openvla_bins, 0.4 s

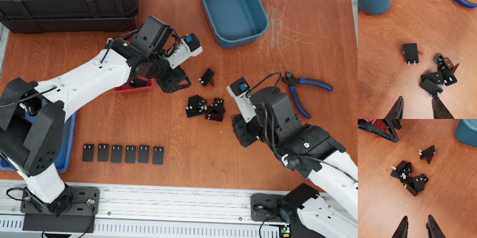R 147 -8 755, -33 -25 91, 84 -52 16, 26. L 12 -109 822, 58 12 81, 48 75 -46, 35. Camera 855, 2 -26 -96

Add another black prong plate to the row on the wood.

128 128 128 128 128 128 70 129 127 140 123 135 120 97
